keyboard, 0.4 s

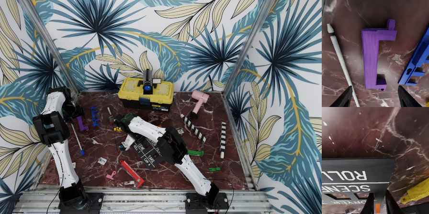R -107 850 427, 19 96 19, -65 -2 76, 15. L -510 840 548, 8 100 -3, 85 -6 52, 67. Camera 898, 1 79 62, 100 -2 0

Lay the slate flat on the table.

R> a2 r15 w3 e5 j6 x15 L> d41 r8 s17 k3 q4 l7
